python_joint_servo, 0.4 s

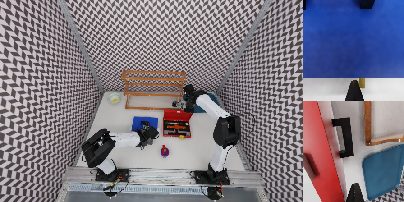R joints 17 109 97 -60 6 -67, 418 -192 151, 30 -1 -95, 95 -12 30, 0. L joints -52 90 41 -22 -23 -45, 239 107 34, 49 -1 -87, -5 -100 -2, 0. Camera -139 46 908, 64 3 -77, 3 -100 -1
right.servo_j([0.305, 1.904, 1.687, -1.047, 0.111, -1.161])
right.gripper.move(0.000)
left.servo_j([-0.905, 1.566, 0.721, -0.380, -0.403, -0.780])
left.gripper.move(0.000)

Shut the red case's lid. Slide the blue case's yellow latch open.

right.servo_j([0.443, 1.474, 1.069, -0.652, 0.230, -0.345])
left.servo_j([-0.919, 1.587, 0.750, -0.379, -0.419, -0.795])
